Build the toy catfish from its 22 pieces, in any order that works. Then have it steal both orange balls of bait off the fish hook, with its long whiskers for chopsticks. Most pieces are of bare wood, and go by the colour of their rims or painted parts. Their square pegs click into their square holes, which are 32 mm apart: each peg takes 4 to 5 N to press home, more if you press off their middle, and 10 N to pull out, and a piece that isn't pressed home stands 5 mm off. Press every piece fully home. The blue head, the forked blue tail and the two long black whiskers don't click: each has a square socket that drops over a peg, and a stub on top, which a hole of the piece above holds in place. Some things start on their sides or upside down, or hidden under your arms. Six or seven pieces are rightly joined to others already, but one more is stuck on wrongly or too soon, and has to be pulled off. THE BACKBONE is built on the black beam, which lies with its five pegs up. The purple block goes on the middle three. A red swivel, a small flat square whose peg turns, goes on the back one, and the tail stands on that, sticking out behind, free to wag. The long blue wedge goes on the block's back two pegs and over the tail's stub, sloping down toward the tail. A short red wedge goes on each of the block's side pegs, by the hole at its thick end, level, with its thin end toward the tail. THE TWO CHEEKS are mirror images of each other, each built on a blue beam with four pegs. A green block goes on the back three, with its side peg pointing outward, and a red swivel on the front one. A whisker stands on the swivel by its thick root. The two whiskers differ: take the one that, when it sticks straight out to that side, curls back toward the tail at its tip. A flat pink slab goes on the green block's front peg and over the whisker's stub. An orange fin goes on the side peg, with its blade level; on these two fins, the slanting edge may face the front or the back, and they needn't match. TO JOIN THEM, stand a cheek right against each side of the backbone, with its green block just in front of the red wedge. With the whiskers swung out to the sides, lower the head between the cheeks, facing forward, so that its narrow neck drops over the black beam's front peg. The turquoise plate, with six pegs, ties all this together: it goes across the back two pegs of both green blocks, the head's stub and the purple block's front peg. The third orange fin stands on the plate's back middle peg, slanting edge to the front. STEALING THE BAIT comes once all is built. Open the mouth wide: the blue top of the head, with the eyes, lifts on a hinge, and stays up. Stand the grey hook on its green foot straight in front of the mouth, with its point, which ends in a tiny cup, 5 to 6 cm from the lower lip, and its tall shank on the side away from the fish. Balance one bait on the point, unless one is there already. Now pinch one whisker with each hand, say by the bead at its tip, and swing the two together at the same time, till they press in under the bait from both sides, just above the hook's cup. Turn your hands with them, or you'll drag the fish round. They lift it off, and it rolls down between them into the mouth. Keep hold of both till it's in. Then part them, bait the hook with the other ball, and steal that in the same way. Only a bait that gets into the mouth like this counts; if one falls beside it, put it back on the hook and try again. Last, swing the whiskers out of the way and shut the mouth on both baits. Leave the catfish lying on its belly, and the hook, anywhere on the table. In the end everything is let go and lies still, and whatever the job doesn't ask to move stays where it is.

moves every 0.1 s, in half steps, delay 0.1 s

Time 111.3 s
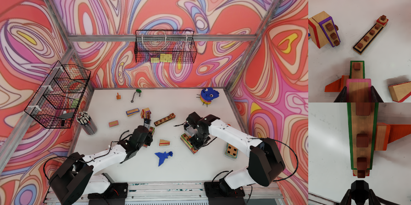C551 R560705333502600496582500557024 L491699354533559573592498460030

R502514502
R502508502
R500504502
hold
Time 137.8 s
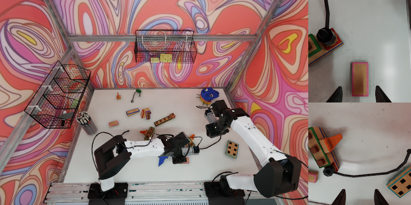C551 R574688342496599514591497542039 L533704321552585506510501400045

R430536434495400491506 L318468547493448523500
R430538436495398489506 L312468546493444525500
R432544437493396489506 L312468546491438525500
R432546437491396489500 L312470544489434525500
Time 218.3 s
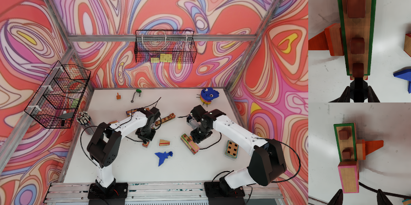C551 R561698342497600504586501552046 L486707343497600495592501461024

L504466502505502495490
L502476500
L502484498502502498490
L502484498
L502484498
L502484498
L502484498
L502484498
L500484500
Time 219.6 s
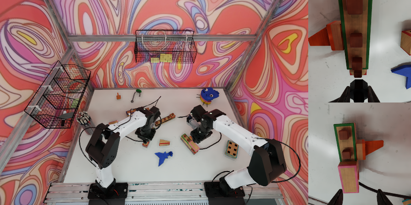C551 R561698342497600504586501552046 L486705342498600495592500461024

L502492504
L502492504
L502492504
L502492504
L503492506
L502492504
L502492504
L502492504
L502494504
L502494504
L502500504
L502506504
L502508504
L502514504
L502520504
L502520502
L502516504
L502514504
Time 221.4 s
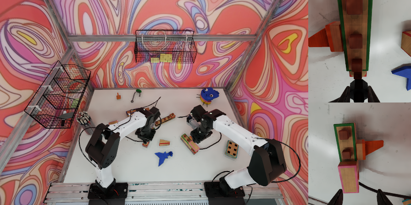C551 R561698342497600504586501552046 L486707342498600496592500461024

L502512502
L500512502
L500512500
L500510500
L500510500
L500510502
L500510502
L500510500
L500510502
L500510502
L500510502
L500510502
L500510502
L500510500
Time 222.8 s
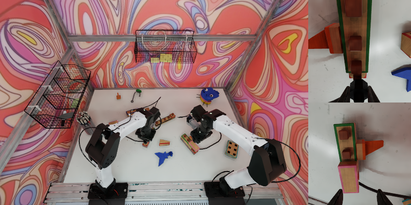C551 R561698342497600504586501552046 L486707342498600496592500461024

L498510500
L500506500
L500506500
L500504500
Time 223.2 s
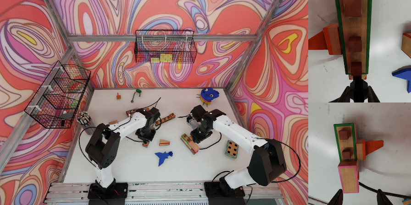C551 R561698342497600504586501552046 L486708342498600496592500460024

L500504500
L498504500
L500504500
L500504500
L498504500
L498504500
L498504500
L500504500
L498510498496500502490
L496516496495500505490
L495516495495500505490
L495522495493500505490
L495524493493500507490
L495524495493500507490
L495522495493500507490
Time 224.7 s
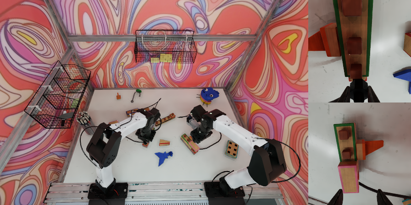C551 R561698342497600504586501552046 L486709342497600495592500460024

L495520495493500505490
L495520495493500505490
L495518495495500505490
L495518495495500505490
L495520495493500505490
L495520495493500505490
L495518495495500505490
L495518495495500505490
L496520496495500505490
L495520495493500505490
L495520495493500505490
L495520495495500505490
L495520495495500505490
L500498500498500502490
L503476506504500498490
L503468508
L505458507505500495490
L505450509507500495490
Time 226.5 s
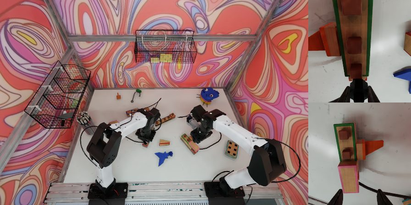C551 R561698342497600504586501552046 L486708342497600495592500460024

L503448508507500495490
L501464506
L498482502502500500490
L498494498498500502490
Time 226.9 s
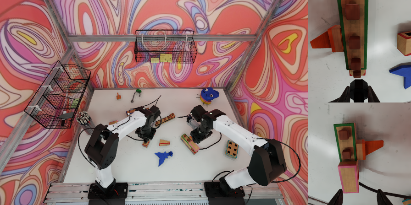C551 R561698342497600504586501552046 L487704343499600497592500460024

L496502496
L496502496
L496502498
L496502498
L496502498
L496502498
L496502498
L496502498
L496502498
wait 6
L498506498
L498512500
L498514502
L501516506
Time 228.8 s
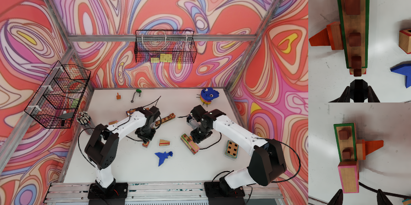C551 R561698342497600504586501552046 L486705341498600496591500459024

L503518512502502498490
L503518512
L503514512
L503510512
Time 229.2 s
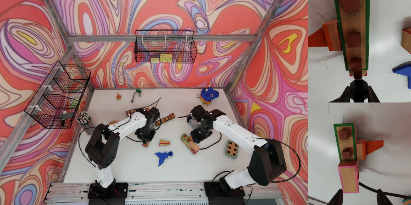C551 R561698342497600504586501552046 L486707341498600495591500458024

L503506512
L501506512
L501506512
L501506510
L501506510
L501506510
L501506510
L501506510
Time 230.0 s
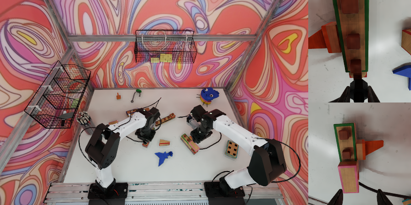C551 R561698342497600504586501552046 L486707342498600496591500458024

L501506510
L501504508
L500500504
hold
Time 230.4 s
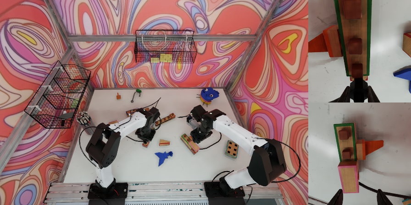C551 R561698342497600504586501552046 L486708343498600496591500459024

hold
L500500504
L500500504
L500500504
L500500504
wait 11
L500506500498500502490
L498514496495500505490
L497518494495500505490
L497516494495500505490
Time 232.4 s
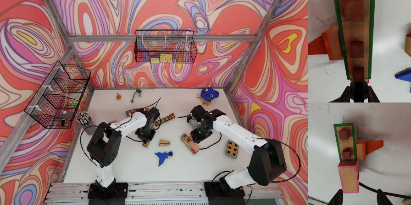C551 R561698342497600504586501552046 L486710343498600495591500459024

L495512493495500505490
L495510493494500503490
L497506494
L497504492
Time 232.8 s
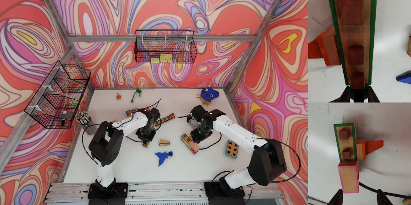C551 R561698342497600504586501552046 L486711343497600493591500459024

L497504494498500502490
L498504496500500500490
L500506500506500497490
L502506502509500495490
L500512498508500497490
L497516494504500498490
L497520492500500500490
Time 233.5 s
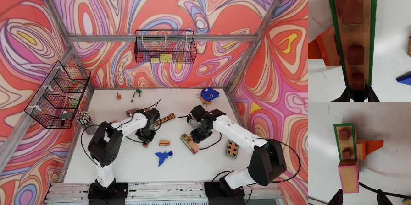C551 R561698342497600504586501552046 L486712343498600495591500459024

L495526489498500502490
L490530487495500505490
L490536483495500505490
L490534483495500505490
L490534483495500505490
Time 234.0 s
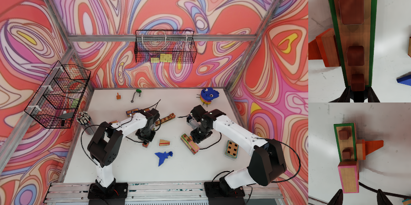C551 R561698342497600504586501552046 L486712343498600495591500459024

L492528487495500505490
L495522489496500502490
L495516493498500502490
L497510494500500500490
L500504496
L502500500504500498490
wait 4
L502500498502500498514
L502500498502500500506
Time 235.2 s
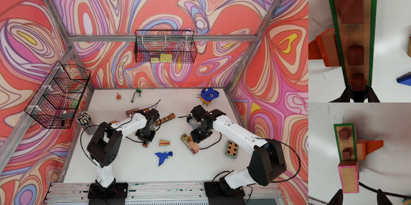C551 R561698342497600504586501552046 L486712343499600496591499459024

L502500500
L500498498
hold
hold
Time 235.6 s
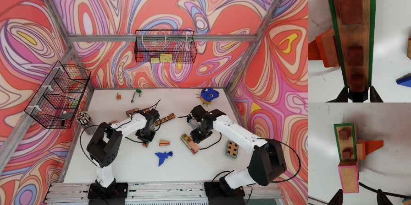C551 R561698342497600504586501552046 L486712343499600497591499459030

hold
L502466502504500498500
L505432507507500495500
L488398518507506495500
L471374524506512497500
L419404546498528502504
L376444557491542509500
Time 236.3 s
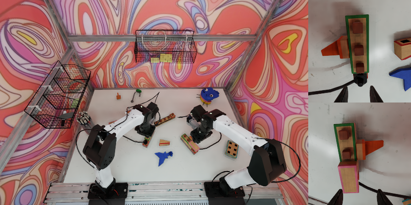C551 R561698342497600504586501552046 L484697350504600504589498455031

L347480566489556511509
L347496572489568511507
L354504577491580509511
L359504583495586507507
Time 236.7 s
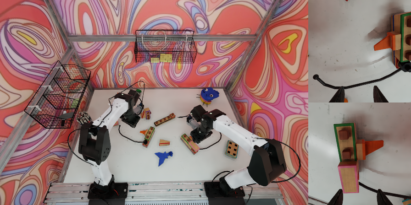C551 R561698342497600504586501552046 L459694364502600502578500438042

L363514583496590504509
L364526580495592505506
L396562558493580505500
L426592537490568503500
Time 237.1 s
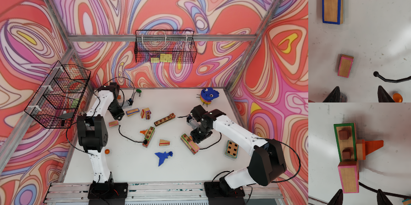C551 R561698342497600504586501552046 L435698380500600503551503414051

L465594512490548501500
L489584505494530499500
L500554502496518498500
L500530502498510498500
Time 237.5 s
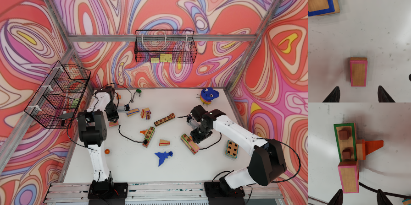C551 R561698342497600504586501552046 L431710381500600500535500406051

L500518502
L502516496
L501516492494502499500
L503516490492500499500
